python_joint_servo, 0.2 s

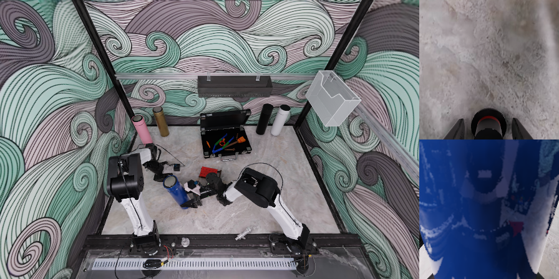R joints 57 136 62 61 -49 -3, 188 192 56, -26 96 -15, 96 24 -11, 65. L joints 8 111 66 -49 24 99, 323 281 20, 0 -42 -91, -100 1 -1, 44. Camera -131 56 876, 65 0 -76, 0 -100 -1
right.servo_j([0.997, 2.376, 1.089, 1.059, -0.853, -0.046])
right.gripper.move(0.065)
left.servo_j([0.135, 1.937, 1.148, -0.847, 0.423, 1.729])
left.gripper.move(0.044)

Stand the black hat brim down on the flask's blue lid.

right.servo_j([1.027, 2.440, 1.169, 1.242, -0.720, 0.010])
right.gripper.move(0.050)
